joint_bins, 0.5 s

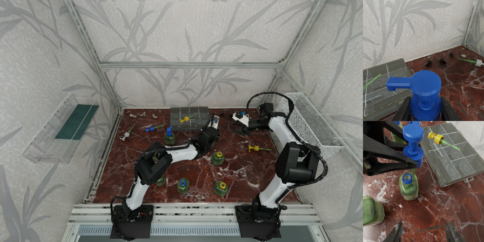R joints -9 103 86 -54 -49 -72, 403 -236 197, 32 72 -62, 94 -34 9, 47. L joints -54 120 81 25 -29 -5, 420 -125 194, 89 -40 -22, -42 -91 -1, 32. Camera -115 56 886, 64 1 -77, 1 -100 -1

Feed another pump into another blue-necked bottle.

128 128 128 128 128 128 127 128 125 120 128 127 128 0
